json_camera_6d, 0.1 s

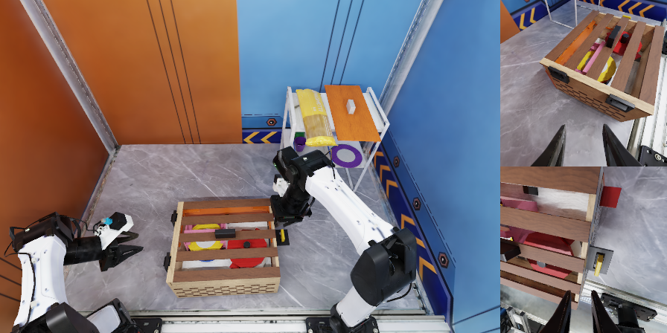R 88 161 768, -23 68 69, 96 3 29, 22. L -312 209 735, 71 6 70, 51 65 -57, 40. Camera 891, -1 -65 -76
{"right": {"position": [0.088, 0.161, 0.768], "rotation": [-0.179, -0.730, 0.660, 0.956, 0.028, 0.291], "gripper": 0.022}, "left": {"position": [-0.312, 0.209, 0.735], "rotation": [0.495, -0.757, -0.427, 0.506, 0.650, -0.567], "gripper": 0.040}}

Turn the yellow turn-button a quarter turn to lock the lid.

{"right": {"position": [0.097, 0.170, 0.779], "rotation": [-0.102, -0.677, 0.729, 0.974, 0.082, 0.213], "gripper": 0.021}, "left": {"position": [-0.312, 0.209, 0.735], "rotation": [0.493, -0.757, -0.429, 0.506, 0.650, -0.567], "gripper": 0.040}}
